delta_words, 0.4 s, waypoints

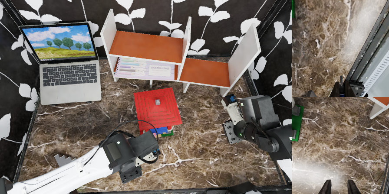R 297 600 222, -2 88 47, 95 -13 29, 26. L -53 677 90, 4 100 -3, 38 -4 -92, 9. Camera 818, 0 87 49, 100 -1 0

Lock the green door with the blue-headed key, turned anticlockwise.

R left 111 down 19 away 7 tipaway 30 ccw 26 tipright 9 close 1 L left 8 up 19 away 14 tipnear 10 ccw 42 tipright 8 close 9
